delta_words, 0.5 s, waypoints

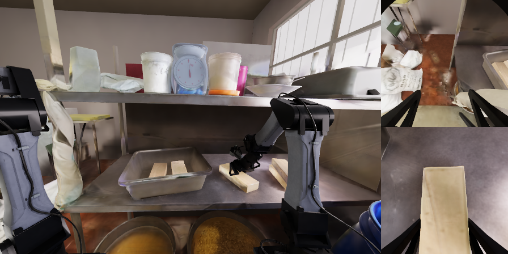R 265 382 666, -26 82 51, 92 4 40, 76. L -617 111 493, -4 56 83, 100 -1 5, 92. Camera 424, 0 19 98, 100 -2 0

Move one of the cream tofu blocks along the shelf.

R right 2 up 17 away 41 tipaway 7 cw 10 close 3 L right 0
